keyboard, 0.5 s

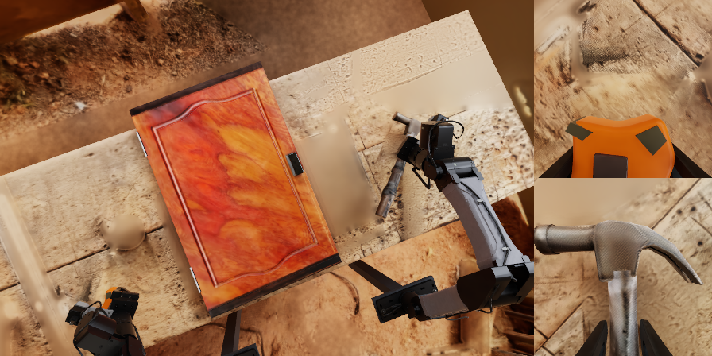R 478 853 130, 20 91 36, 90 -2 -44, 31. L -376 851 -313, -48 86 18, 34 0 94, 72. Camera 917, 6 100 4, 100 -6 0

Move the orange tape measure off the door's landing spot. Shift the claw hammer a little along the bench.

R> a1 f1 x18 L> x22
